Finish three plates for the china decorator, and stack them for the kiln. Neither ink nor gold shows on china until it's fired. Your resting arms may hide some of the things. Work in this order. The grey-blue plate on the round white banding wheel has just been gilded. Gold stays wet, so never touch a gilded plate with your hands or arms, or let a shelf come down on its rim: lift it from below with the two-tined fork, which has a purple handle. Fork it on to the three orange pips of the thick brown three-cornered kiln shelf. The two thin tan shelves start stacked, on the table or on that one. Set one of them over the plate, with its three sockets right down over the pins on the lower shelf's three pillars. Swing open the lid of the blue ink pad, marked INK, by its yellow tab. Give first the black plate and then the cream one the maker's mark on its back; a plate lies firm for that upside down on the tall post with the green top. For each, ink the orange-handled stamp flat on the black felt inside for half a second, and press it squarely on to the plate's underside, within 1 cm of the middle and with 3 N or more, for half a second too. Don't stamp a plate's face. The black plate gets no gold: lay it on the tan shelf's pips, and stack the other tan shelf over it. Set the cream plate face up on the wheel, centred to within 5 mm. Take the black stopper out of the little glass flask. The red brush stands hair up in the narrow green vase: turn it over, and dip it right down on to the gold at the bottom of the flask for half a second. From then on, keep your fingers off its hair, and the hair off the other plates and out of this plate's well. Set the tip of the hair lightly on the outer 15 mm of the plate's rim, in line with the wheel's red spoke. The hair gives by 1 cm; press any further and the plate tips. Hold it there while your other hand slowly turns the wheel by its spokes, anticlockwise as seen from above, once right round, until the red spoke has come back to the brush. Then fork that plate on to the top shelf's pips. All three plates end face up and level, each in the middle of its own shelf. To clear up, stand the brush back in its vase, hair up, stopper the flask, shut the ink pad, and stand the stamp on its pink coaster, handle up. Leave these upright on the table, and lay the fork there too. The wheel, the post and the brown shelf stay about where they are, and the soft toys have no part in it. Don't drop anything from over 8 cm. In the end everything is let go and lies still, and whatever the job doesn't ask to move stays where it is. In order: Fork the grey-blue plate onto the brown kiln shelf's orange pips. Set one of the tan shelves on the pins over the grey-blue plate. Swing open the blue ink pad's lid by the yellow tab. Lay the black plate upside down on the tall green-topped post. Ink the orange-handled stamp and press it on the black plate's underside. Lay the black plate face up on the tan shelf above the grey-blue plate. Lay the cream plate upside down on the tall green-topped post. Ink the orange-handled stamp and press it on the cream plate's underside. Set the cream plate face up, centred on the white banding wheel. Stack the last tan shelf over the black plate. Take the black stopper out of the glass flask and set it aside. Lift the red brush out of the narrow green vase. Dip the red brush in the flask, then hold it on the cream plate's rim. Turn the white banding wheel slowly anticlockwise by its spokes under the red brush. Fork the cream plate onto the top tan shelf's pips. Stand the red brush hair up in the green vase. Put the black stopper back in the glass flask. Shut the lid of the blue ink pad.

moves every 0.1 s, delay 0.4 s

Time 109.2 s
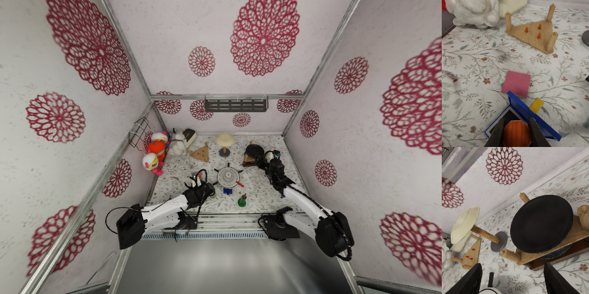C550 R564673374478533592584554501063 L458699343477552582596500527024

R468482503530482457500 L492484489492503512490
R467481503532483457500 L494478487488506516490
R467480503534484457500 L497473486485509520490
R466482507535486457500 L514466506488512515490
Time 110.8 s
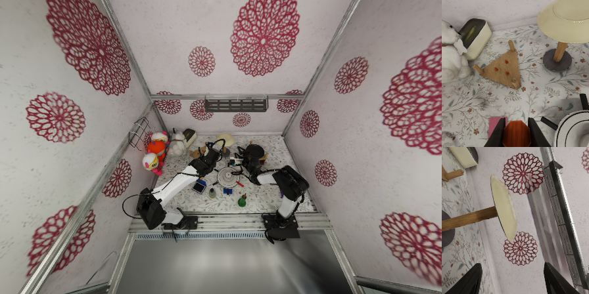C550 R527676394454496589521402506063 L478668374491562578598517497024

R491492505505498499500 L542469553503517491490
R495495500503498500500 L539471551506515492490
R495496500502498501500 L537471551507514492490
R495496500502498501500 L533480552510513492490
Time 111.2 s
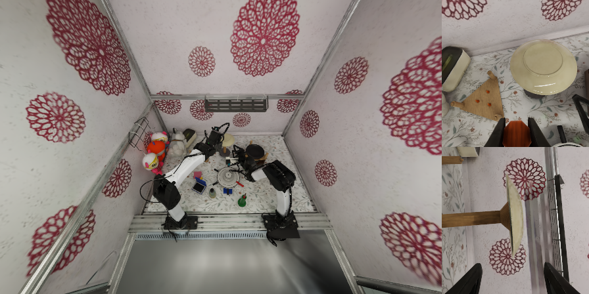C550 R522678401453489587506401491063 L491657396508561579598509483024

R495497500 L530488552511513492490
R495497500 L519504535509509494490
R496498499 L513510520507505496490
R497499499 L507507507506503497490
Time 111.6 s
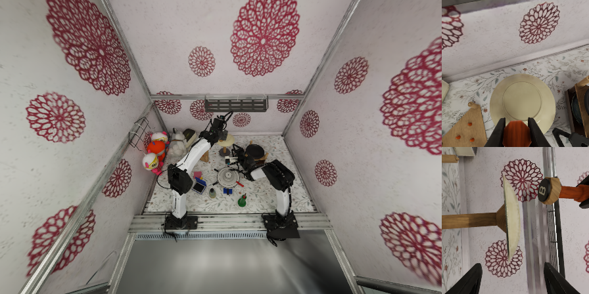C550 R521677402453488587506401489063 L502650414523556579595502470024

R498499499 L506499503506502497490
L504491501506502497490
L504491500505502498490
L503491499504502498490
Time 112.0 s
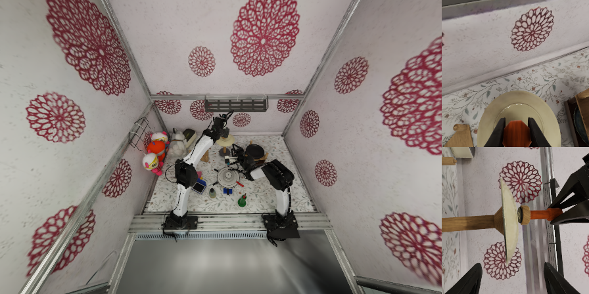C550 R520676402452486586506401488063 L507657424530555578593500464024

L503491499503502499490
L502491498503502499490
L502491498503502499490
L502491498
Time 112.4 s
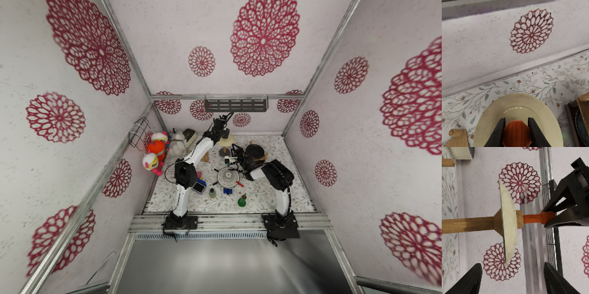C550 R520676402451486586507401487063 L507658425531552580593499464024

L502491498
L502491499
L501491499
L500491500
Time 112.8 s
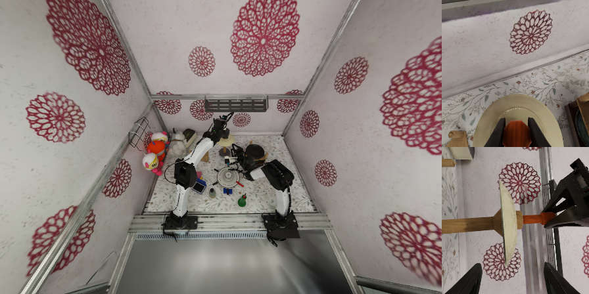C550 R520676402451486586507401487063 L508658425532551580593500463024

L499492500
L499492500
L499494501
L500496502
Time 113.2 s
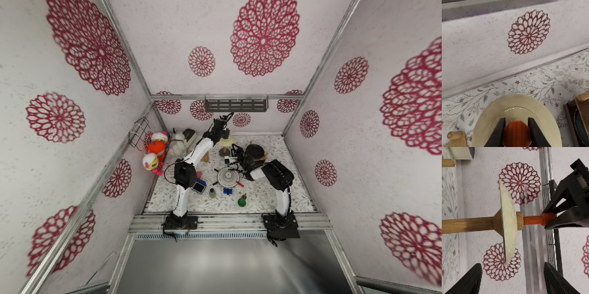C550 R520676402451486586507401487063 L508658425533551579593499462024

L500499502
hold
hold
hold
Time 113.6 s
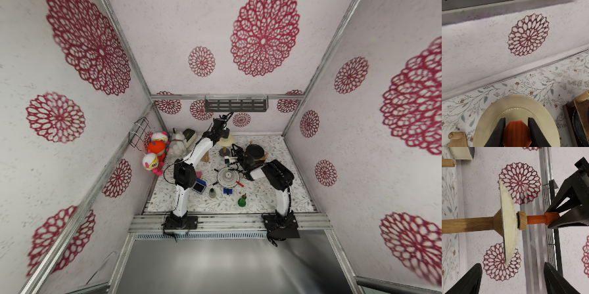C550 R520676402451486586507401487063 L508656424533550580593499462024

hold
hold
R497501505 L501505501499500501490
R495502509 L501508502498500501490
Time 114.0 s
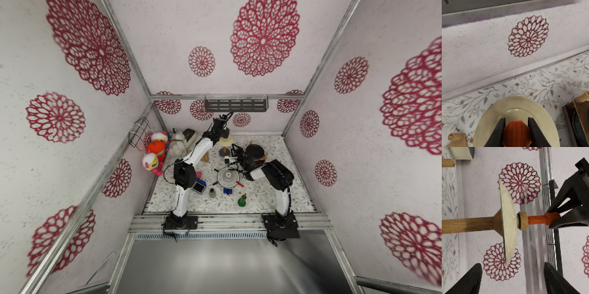C550 R520676402451486586507401487063 L508656425533549580593499462024

R492503513 L501512502497500501490
R491505514 L501517501496500502490
R491506514497500498500 L501521501495500503490
R491506514497500498500 L501526500494500503490
R491506514497500498500 L500530500492500504490
R492507514497500498500 L500534500491500504490
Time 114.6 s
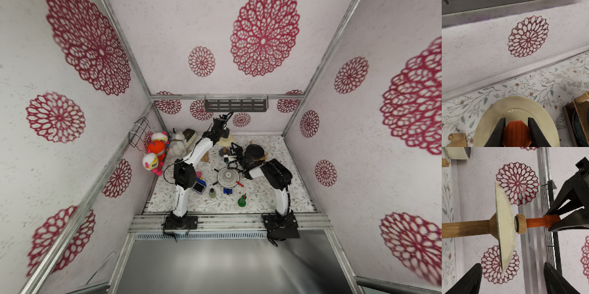C550 R518675404451484586508401486063 L508656425533549580593499462024

R495509509497500498500 L500538499490500505490
R497508504 L500540500490500505490
R499508501 L500541500490500505490
R500507501 L500541500490500505490
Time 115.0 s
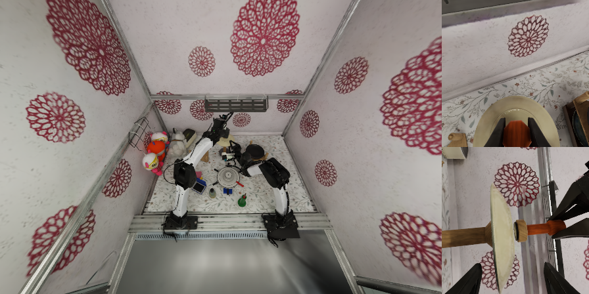C550 R515674409451484586508401486063 L508656424533550580593499462024

R500506501499500499480 L500540500491500505490
R500506501499500499480 L500540500491500505490
R500505501499500499489 L500540500491500505490
R500503501 L500540500491500505490
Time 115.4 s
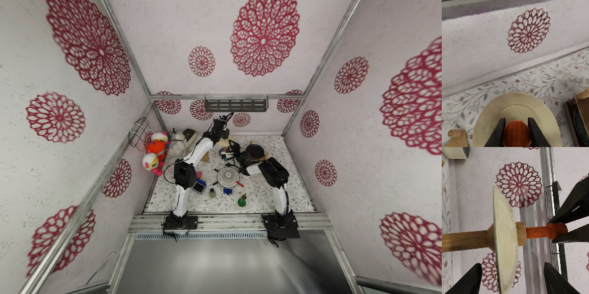C550 R514674410451485586507401487063 L508658424533552579593499462024

L500540500491500505490
L500540500491500505490
L499539498490500505490
L498538496489500505490
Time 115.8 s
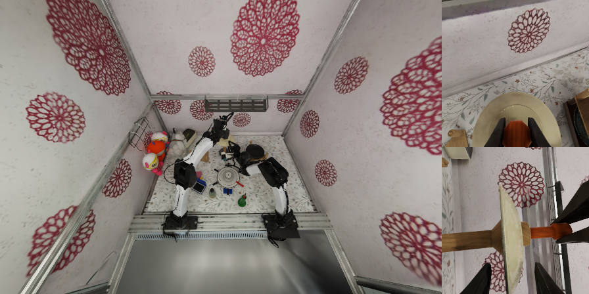C550 R514676410451486586507401488044 L508658424533552579593499462024

L498539495489500505490
L498538495489500505490
L498539495489499505490
L497538495489499506490
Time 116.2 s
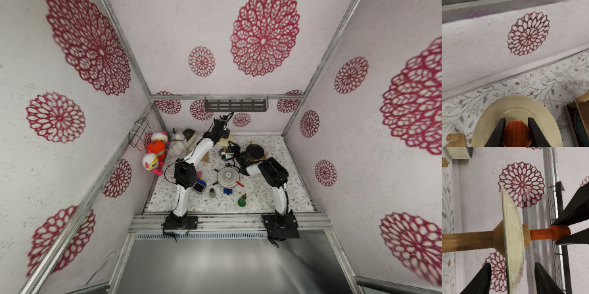C550 R514676411451486586506401488044 L508658425533550580593499462024

L497538495489499505490
L497538495489499505490
L497531495490499505490
L497523496491500504490
L496511496493499503490
L497500497495499502490
L498490496497500502490
L498480497499500500490
L496462495501499499490
L495443495504498498490
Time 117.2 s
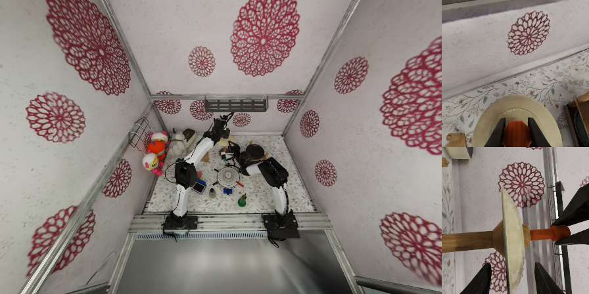C550 R514676411451486586506401488044 L508658425533551579593500462024

L482434484507493496490
L467435471508488496490
L460459463505486497490
L461462465508486495490
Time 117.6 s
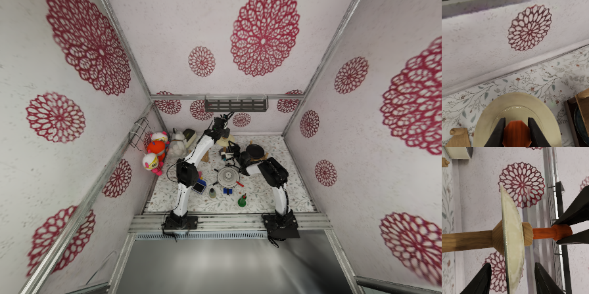C550 R514676411451486586506401488044 L508656425531555577593500462024

R500500500500500500471 L464467468511486494490
R500500500500500500471 L466471471513486493490
R500495500499500500484 L465478471513485492490
R500491501 L465480470514483491490
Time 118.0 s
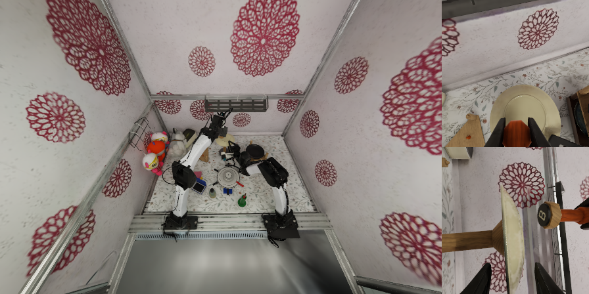C550 R514676411451486586506401488044 L501651418524557578595502469024

R499485502 L463484469515481490490
R499480501 L462488469516479490490
R500474500 L459497468515477490490
R501469499 L457505466514475490490
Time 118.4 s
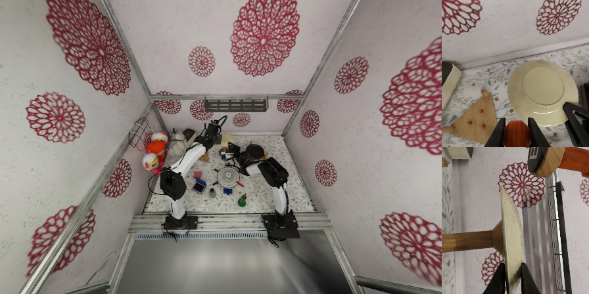C550 R514676411451486586506401488015 L489658406513559580598505481024

R501469498 L456510465513474490490
R501471497504500503500 L456513465513474491490
R501475497504500503500 L455514465514474491490
R502477497504500503500 L455515466515475491490
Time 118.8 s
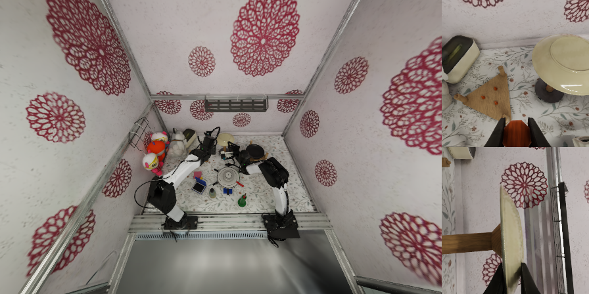C550 R513675412451489586505401490015 L476669393499558582600505498024

R502478497504500503485 L458520469515477492490
R502478497504500503485 L462525473515478493490
R502487497501500501492 L477521487514485494490
R502512499495500498500 L490514498513490494490
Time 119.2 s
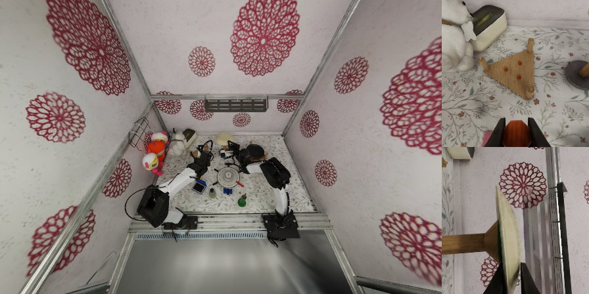C550 R513673412451490586504401491015 L462686378481558579598505520023

R501509499497500499500 L499503508512494494490
R501504499 L501500509511496495490
R501504499 L501494507509497496490
R501504499 L500493504507497497490
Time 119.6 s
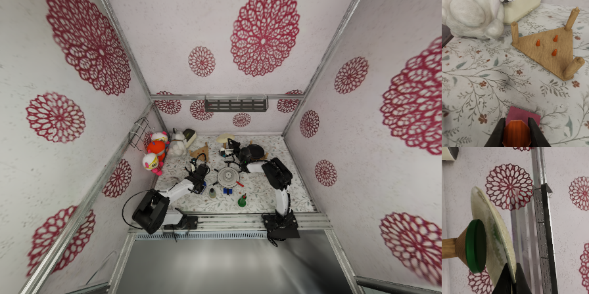C550 R512666411450484585507401486004 L450703366468557576593506535023

R501504499 L501494502504498497490
R500504500 L501494502504498497490
R500504500 L500494501503498498490
R500504501 L500494501503498498490
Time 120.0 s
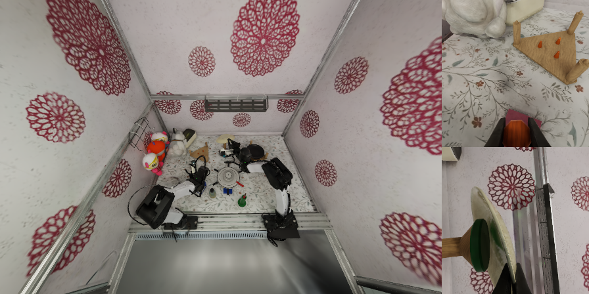C550 R512666411450485585507401486004 L450705368467553578593502538024

R501504501 L501494501503499498490
R501504501 L500494501503499498490
R500504500 L500494501
R500504500 L500494501
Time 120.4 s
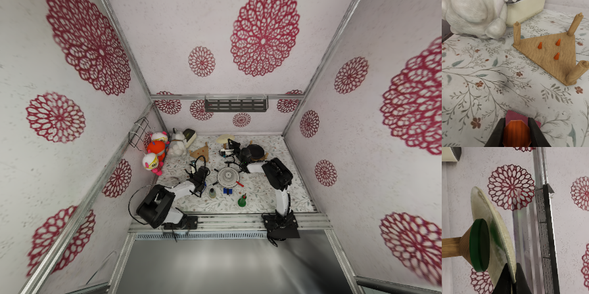C550 R513666411450485585508401487004 L450705368467552579592501538023

R500504500 L500494502
R500504501 L500495502
R500504501 L500496502
R500504501 L500497501
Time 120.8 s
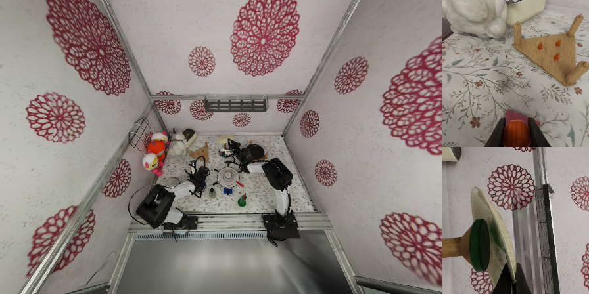C550 R513666411450484585508401487004 L450705368467552579592499539023

R500504500 L500498501
R500504500 L500498501
R500503501
R500504501
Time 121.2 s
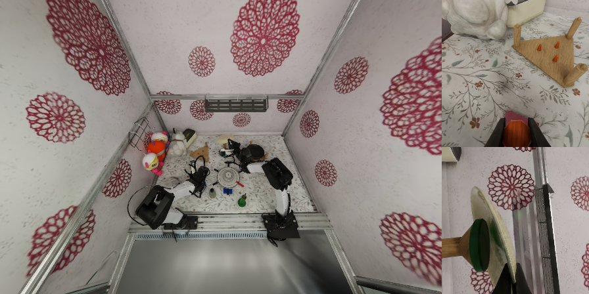C550 R513666411450484585508401487004 L450704368467551579592498539023

R500504501
R500503501
R500503501
R500504501
R500503500
R500503500
R500503501
R500497502498501498496
R499491503497501498496
R499476503497501498496
R499464504
R499445504502501500496 L500502501
R500424504506501502496 L501504501
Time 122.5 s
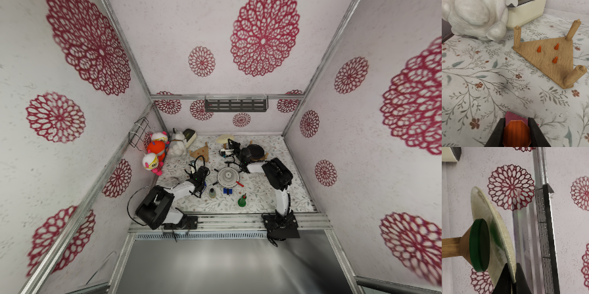C550 R513666411450485585508401487004 L450704368467551580592498539023

R504413492503499510496 L500506501
R508402480501497518496 L500509500
R517402461494497530496 L499510499
R522407449489497538496 L498511497
